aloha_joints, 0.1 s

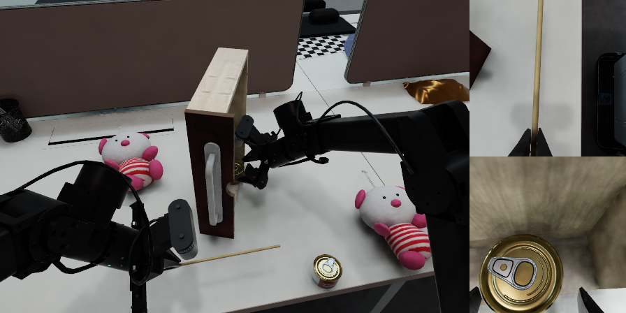R joints 14 126 89 -16 -32 -37, 490 -67 47, 33 66 -67, 89 -45 0, 65. L joints -30 72 51 -40 24 53, 225 93 121, 12 -59 -80, -99 -5 -11, 3. Camera -38 35 598, 72 -11 -69, -15 -99 0
[-0.526, 1.259, 0.892, -0.694, 0.415, 0.924, 0.04, 0.249, 2.196, 1.561, -0.275, -0.561, -0.639, 0.75]

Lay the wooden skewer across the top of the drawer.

[-0.508, 1.236, 0.980, -0.763, 0.471, 0.982, 0.00, 0.219, 2.143, 1.498, -0.291, -0.592, -0.688, 0.75]
